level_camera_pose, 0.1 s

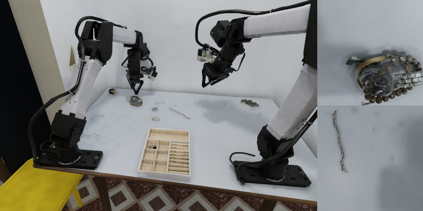R 198 296 700, -24 89 39, 86 1 52, 40. L -119 397 865, -4 100 -2, 36 0 -93, 61. Camera 467, 0 49 87, 100 0 0
R549574425476589539586501552040 L470599466496600498536500407061

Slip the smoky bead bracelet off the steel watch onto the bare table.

R549572426475587542586500552040 L470597468500600499533499406062
